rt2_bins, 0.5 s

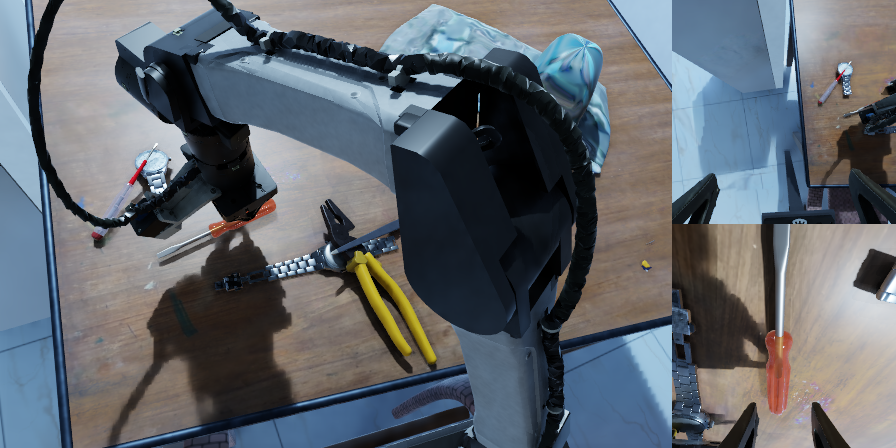R 353 -19 46, 5 -13 -99, 94 34 0, 40. L 273 268 310, 47 -1 -88, -1 -100 0, 93. Camera 65 21 568, 40 -25 -88, -26 -95 15

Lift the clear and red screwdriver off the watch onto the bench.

0 150 205 128 161 100 210 170 128 128 128 128 128 128 0
